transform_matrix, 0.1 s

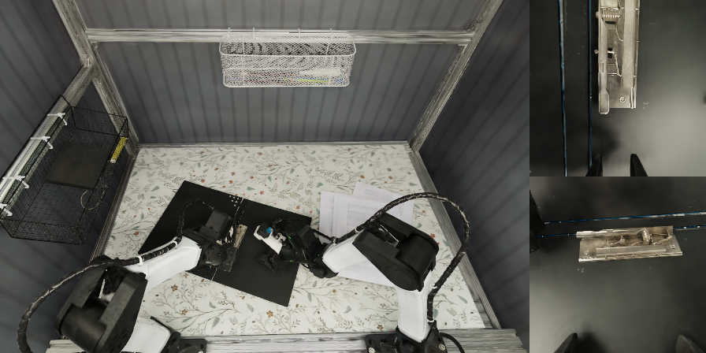R 284 55 15, 36 74 -57, 90 -44 0, 68. L 247 169 32, 29 -16 -94, -33 -94 7, 21. Camera -120 61 880, 63 -2 -78, -2 -100 0
right matrix: 0.249 0.898 0.363 0.284 0.509 -0.440 0.739 0.055 0.824 0.001 -0.567 0.015; gripper: 0.068
left matrix: 0.901 -0.326 0.285 0.247 -0.289 -0.943 -0.165 0.169 0.323 0.066 -0.944 0.032; gripper: 0.021

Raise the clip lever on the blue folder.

right matrix: 0.265 0.894 0.361 0.282 0.513 -0.448 0.732 0.051 0.816 -0.009 -0.578 0.003
left matrix: 0.868 -0.322 0.378 0.268 -0.295 -0.947 -0.129 0.169 0.399 0.000 -0.917 0.045; gripper: 0.020
